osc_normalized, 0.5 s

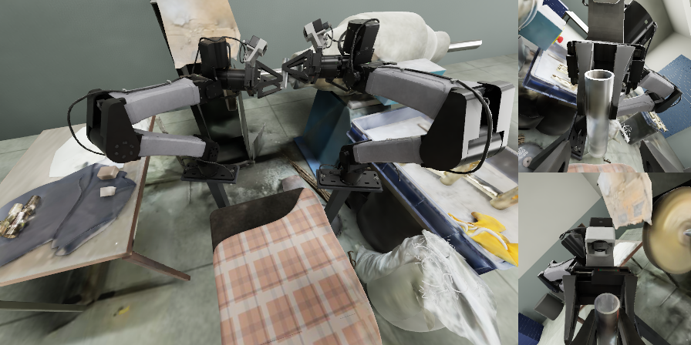R 155 -15 326, 4 100 -2, 75 -4 -66, 19. L 122 7 301, -3 -100 -5, -72 -1 69, 66. Camera -415 -9 559, 62 11 -78, 11 -99 -5

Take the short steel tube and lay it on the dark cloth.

[0.008, 0.002, -0.004, 0.001, 0.007, -0.002, 1.00, -0.011, -0.067, 0.002, -0.003, 0.002, 0.002, -0.43]
